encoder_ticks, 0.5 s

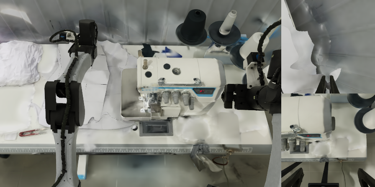R joints -14 78 99 -85 -6 -11, 275 -278 309, 46 0 -89, -2 -100 -1, 93. L joints -3 142 117 -10 -13 -79, 673 235 106, 82 19 -55, 58 -21 79, 9. Camera -7 22 879, 45 -2 -89, 0 -100 2
1890,2933,3175,1084,1977,1923,93,2015,3658,3379,1939,1898,1145,9

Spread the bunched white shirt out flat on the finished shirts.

1890,2933,3175,1084,1977,1923,93,2015,3775,3517,1861,1912,1146,0
